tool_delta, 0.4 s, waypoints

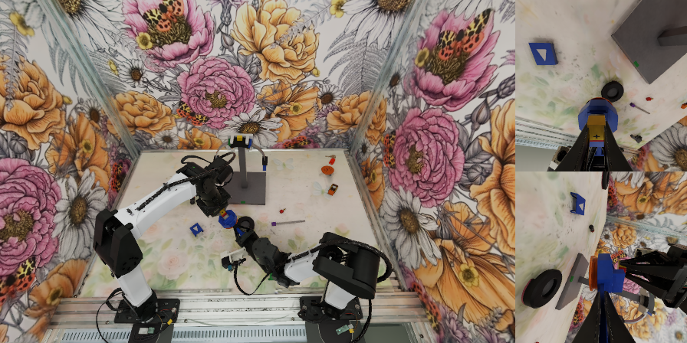R -74 762 372, -62 19 76, -28 -96 0, 7. L -135 730 426, 14 98 11, 74 -18 65, 19. Camera 887, 0 77 64, 100 0 0

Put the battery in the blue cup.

R500501500501500500493 L497500505498500499481
